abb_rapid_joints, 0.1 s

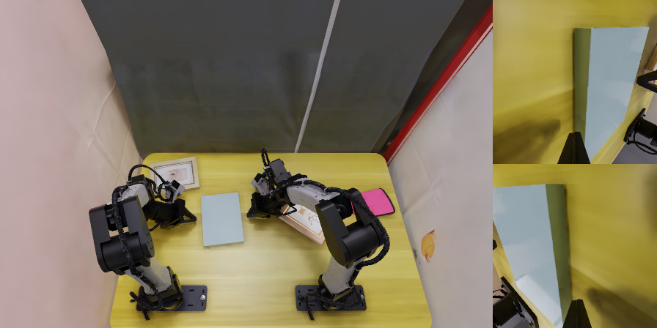R joints 25 101 52 -28 -37 24, 249 2 26, -9 63 -77, 8 -77 -63, 0. L joints 19 96 45 -51 43 16, 234 188 31, 7 -70 -71, 10 -70 70, 0. Camera -108 13 966, 51 0 -86, 0 -100 0
T_ROB_R: MoveAbsJ [25.5,100.7,52.2,-27.9,-37.4,23.8], vmax, fine, tool0;
T_ROB_R: g_MoveTo 0.0;
T_ROB_L: MoveAbsJ [18.8,96.5,45.3,-51.2,43.3,16.2], vmax, fine, tool0;
T_ROB_L: g_MoveTo 0.0;

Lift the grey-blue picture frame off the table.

T_ROB_R: MoveAbsJ [25.3,102.4,50.4,-22.9,-39.0,24.0], vmax, fine, tool0;
T_ROB_L: MoveAbsJ [18.7,98.2,43.6,-47.3,43.3,16.4], vmax, fine, tool0;
